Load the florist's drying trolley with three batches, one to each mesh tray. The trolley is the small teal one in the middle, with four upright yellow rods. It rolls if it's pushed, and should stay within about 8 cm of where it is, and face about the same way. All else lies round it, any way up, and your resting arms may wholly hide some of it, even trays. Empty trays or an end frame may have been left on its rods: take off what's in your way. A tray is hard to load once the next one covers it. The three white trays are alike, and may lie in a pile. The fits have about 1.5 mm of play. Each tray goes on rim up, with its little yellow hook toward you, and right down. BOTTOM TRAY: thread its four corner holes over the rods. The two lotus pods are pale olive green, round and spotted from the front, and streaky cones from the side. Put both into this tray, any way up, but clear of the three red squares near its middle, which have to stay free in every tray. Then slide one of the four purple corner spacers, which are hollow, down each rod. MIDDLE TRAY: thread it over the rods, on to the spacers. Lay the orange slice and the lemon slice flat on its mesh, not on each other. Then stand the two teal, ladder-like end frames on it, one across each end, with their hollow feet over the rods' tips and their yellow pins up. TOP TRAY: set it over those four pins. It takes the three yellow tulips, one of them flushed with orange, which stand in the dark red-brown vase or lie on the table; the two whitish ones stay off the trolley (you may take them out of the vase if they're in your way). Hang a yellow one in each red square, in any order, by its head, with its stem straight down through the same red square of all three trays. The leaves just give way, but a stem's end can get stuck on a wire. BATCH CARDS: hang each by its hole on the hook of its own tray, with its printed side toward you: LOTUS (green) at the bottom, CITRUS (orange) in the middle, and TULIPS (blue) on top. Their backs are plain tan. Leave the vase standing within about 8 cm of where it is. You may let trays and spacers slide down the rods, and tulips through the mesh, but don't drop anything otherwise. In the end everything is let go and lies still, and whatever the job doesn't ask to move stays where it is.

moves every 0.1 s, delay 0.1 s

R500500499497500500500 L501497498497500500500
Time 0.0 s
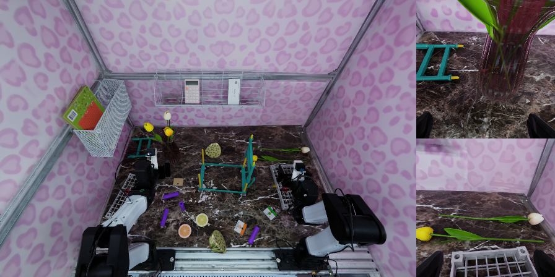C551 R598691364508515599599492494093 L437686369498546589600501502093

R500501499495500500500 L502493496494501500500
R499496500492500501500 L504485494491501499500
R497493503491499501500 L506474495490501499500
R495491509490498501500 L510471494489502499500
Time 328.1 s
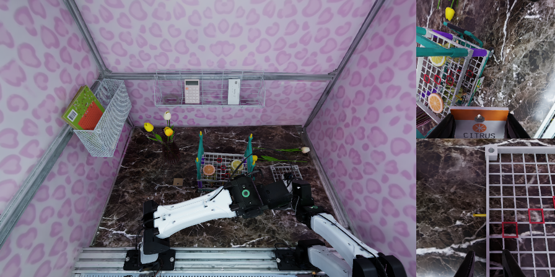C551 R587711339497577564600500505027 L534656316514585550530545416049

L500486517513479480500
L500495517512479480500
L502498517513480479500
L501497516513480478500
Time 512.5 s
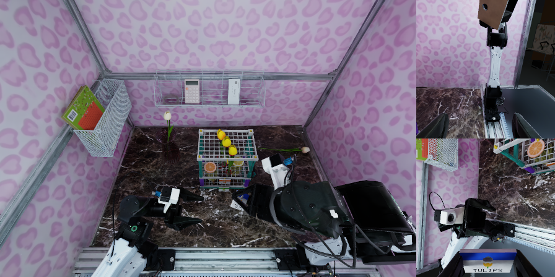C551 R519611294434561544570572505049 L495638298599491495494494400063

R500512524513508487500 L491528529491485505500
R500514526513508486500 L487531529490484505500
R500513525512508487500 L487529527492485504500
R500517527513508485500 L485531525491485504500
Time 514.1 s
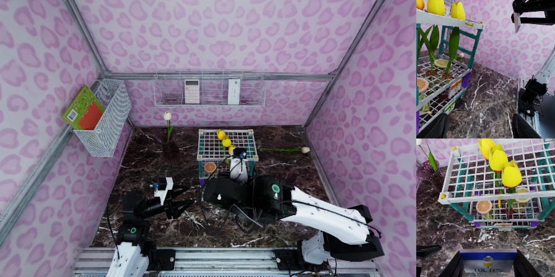C551 R515635323487563577598518502049 L483659318594503534534472410064

R505510523510504484500
R504509520508503487500
R504508519507502489500
R505508518506502490500
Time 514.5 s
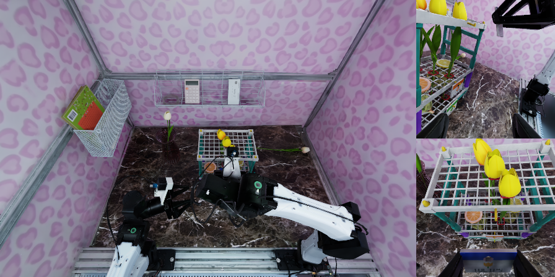C551 R515639329496559580600506501049 L483660318593503536535473410064

R505508517506502491500
R504506515505502493500
R504505514504502493500
R505504513504502494500
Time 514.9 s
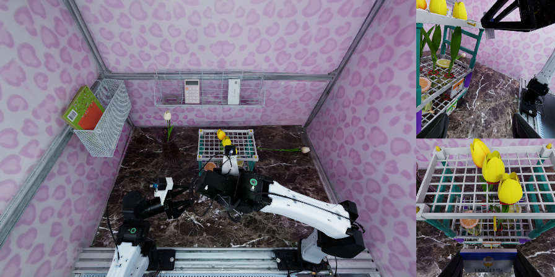C551 R515641333499558581600503500049 L483660318593503536535473410064

R506505512504502494500
R507506511503502494500
R508505511503502494500
R508502508503502495500
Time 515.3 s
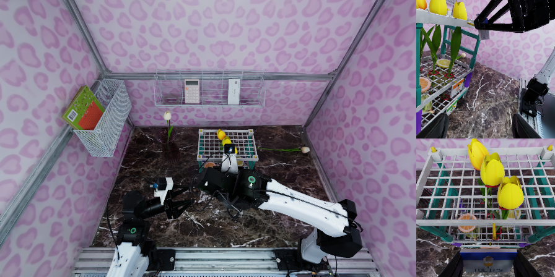C551 R516643335500558582600501499049 L483660318593503536535473410064

R507502505503502495500
R506500503503501495500
R506500503503501495500
R506500503503501495500
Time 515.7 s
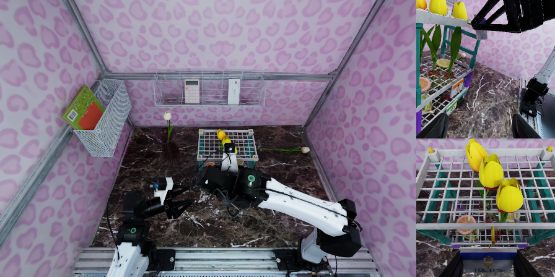C551 R516643336501558582600501499049 L483660318593503536535473410064

R506500503503502496500
R506500503503502496500
R505499502502501497500
R504500501
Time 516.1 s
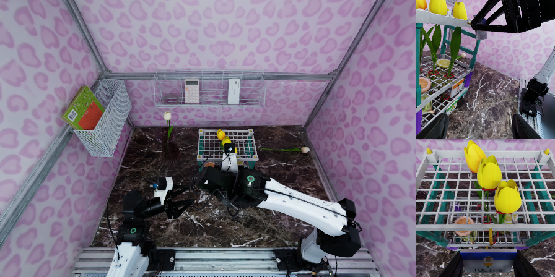C551 R517643337503556583600498498049 L483660318593503536535473410064

R503500501
R502499500
hold
hold
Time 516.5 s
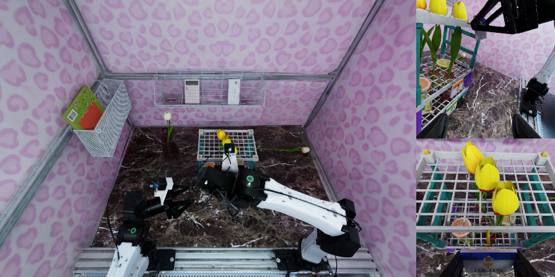C551 R517643337504555583600496498049 L483660318593503536535473410064

hold
R500500502500501500500
R500500504
R500499506500502501500
R499499507
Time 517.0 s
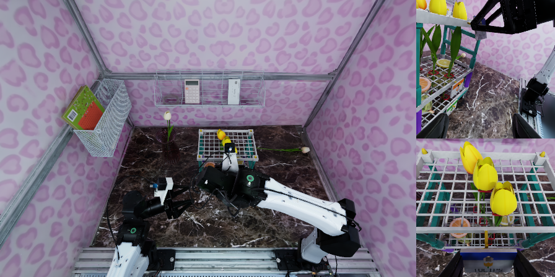C551 R518643338505555583600496497049 L483660318593503536535473410064

R498499505
R496499503
R495499502
R494499501
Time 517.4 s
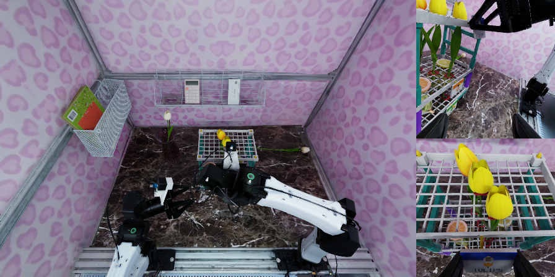C551 R519643339506555583600496496049 L483660318593503536535472410064

R494499501
R494499501
R495500501
R497500501
R498500500
